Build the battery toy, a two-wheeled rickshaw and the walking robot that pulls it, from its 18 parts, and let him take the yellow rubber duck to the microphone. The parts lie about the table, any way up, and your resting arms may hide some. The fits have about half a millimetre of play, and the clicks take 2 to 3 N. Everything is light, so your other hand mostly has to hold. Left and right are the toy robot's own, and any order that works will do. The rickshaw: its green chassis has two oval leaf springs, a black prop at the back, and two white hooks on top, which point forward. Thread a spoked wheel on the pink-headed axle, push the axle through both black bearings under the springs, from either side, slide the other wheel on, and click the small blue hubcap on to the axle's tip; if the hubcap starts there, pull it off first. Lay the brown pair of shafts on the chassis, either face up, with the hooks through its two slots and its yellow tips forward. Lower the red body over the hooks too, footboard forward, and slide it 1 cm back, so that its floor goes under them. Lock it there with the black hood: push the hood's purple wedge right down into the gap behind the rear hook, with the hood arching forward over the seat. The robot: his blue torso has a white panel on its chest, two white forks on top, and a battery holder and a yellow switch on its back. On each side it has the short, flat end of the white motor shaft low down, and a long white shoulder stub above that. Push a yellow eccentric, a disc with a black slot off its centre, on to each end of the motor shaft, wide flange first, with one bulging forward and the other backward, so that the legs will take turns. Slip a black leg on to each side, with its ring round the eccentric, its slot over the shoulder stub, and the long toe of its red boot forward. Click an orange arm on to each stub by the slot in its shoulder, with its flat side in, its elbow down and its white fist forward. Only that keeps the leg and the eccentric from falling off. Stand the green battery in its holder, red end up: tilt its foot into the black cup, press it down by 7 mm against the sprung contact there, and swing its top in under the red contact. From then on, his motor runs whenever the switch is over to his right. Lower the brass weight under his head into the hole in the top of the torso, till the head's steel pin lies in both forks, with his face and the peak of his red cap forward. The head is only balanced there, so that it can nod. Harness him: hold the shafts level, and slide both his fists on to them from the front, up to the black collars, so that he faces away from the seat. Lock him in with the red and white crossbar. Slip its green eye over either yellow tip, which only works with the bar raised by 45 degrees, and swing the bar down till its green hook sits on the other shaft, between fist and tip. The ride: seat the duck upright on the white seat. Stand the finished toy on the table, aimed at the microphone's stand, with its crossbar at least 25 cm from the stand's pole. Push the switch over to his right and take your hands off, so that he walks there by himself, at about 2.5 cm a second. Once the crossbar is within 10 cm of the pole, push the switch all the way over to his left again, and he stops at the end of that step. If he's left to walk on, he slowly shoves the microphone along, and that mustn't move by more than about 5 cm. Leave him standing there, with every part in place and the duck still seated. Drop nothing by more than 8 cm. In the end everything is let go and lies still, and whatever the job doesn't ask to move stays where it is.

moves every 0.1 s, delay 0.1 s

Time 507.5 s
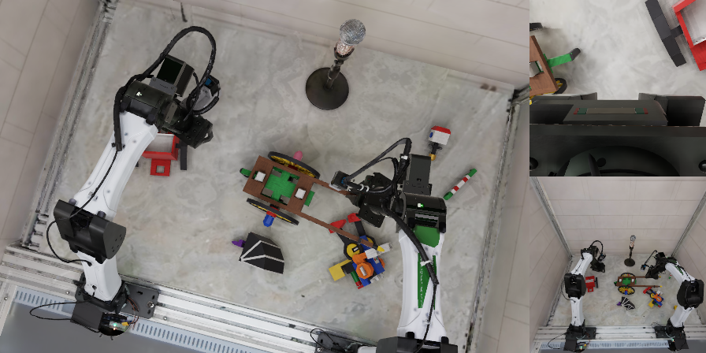C582 R547745274457587523456502410010 L463748311530595492424529557044

L474503495491454515500
L474503495492453515500
L474503494493453516500
L473503494495453516495
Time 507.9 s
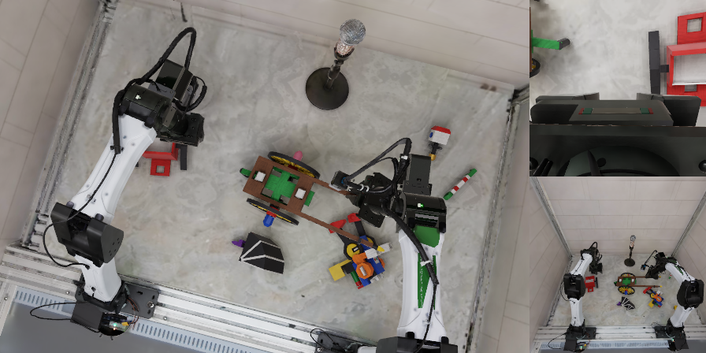C582 R547745274456587523456502410010 L458750309522597492404523517040

L472503494496452516495
L472503493497452516495
L473503494499452516500
L473503494500453516500
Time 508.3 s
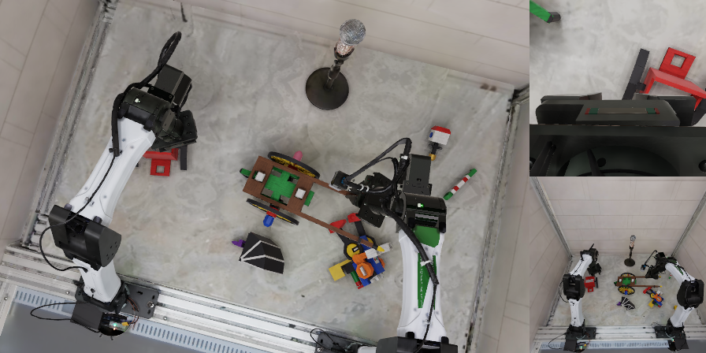C582 R547745274456587523456502410010 L452751308513599494404511473034

L472503494502453516500
L472502495503453516495
L471502495505452516495
L472501496507453517495
